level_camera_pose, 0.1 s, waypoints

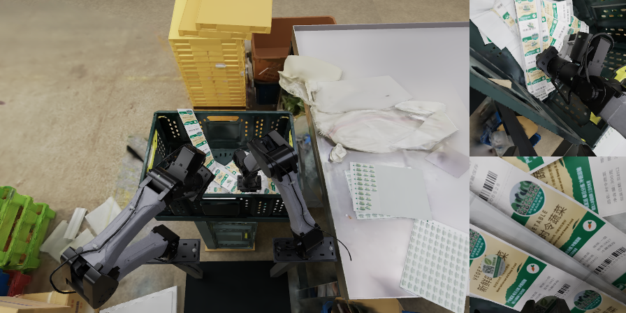R 54 1131 450, -1 100 2, 100 1 0, 17. L -92 795 346, 34 86 39, 57 -51 64, 45. Camera 1008, -1 88 48, 100 1 0
R514783362499600502600501500017 L477699336534586539557449564045

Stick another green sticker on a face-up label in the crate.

R514786360500600500600500499015 L477699336534585539557448564045
